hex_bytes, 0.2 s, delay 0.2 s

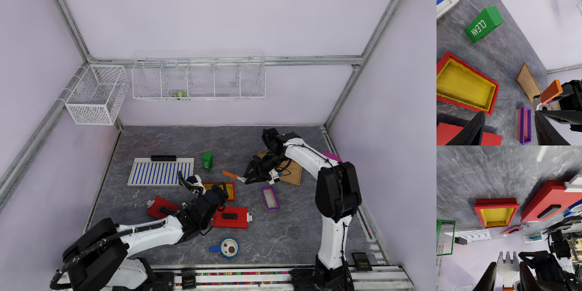R 123 770 462, -66 72 -19, 15 -13 -98, 25. L 6 754 407, 31 44 84, 61 -77 18, 57. Camera 894, 1 77 64, 100 -1 0

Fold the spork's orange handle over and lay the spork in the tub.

8097FD8157FB7F4816FFF8008008008008008006A9
